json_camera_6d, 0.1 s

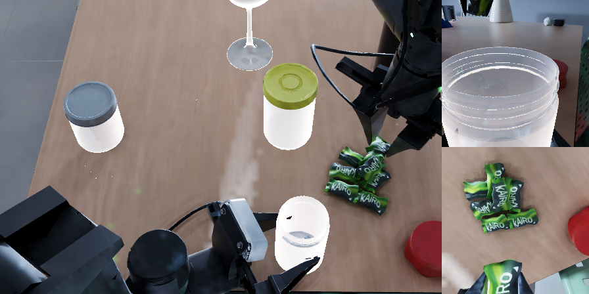R 196 -4 709, -6 59 81, 73 57 -36, 21. L 93 116 728, 92 -32 22, 39 74 -54, 63. Camera 705, -5 -58 -81
{"right": {"position": [0.196, -0.004, 0.709], "rotation": [0.677, -0.571, 0.464, 0.734, 0.573, -0.365], "gripper": 0.021}, "left": {"position": [0.093, 0.116, 0.728], "rotation": [-0.012, -0.584, -0.812, 0.391, 0.744, -0.542], "gripper": 0.063}}

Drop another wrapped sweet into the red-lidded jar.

{"right": {"position": [0.143, 0.027, 0.676], "rotation": [0.632, -0.553, 0.544, 0.771, 0.518, -0.370], "gripper": 0.015}, "left": {"position": [0.092, 0.118, 0.731], "rotation": [0.001, -0.599, -0.800, 0.394, 0.736, -0.551], "gripper": 0.023}}
